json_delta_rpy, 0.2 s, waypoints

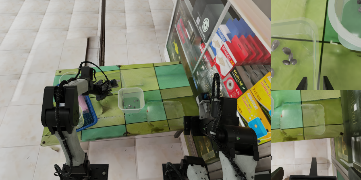R 156 -236 231, 51 0 -86, 3 -100 2, 93. L 417 143 34, 31 -58 -75, -95 -27 -19, 22. Camera -80 17 825, 54 -2 -84, -1 -100 2

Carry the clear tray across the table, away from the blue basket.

{"right": {"position": {"x": 0.1, "y": 0.0, "z": -0.1}, "rotation": {"roll": 0.0, "pitch": -0.1, "yaw": -0.1}, "grip": 1.00}, "left": {"position": {"x": 0.1, "y": 1.5, "z": -2.5}, "rotation": {"roll": 0.6, "pitch": 0.3, "yaw": 0.5}, "grip": 0.16}}
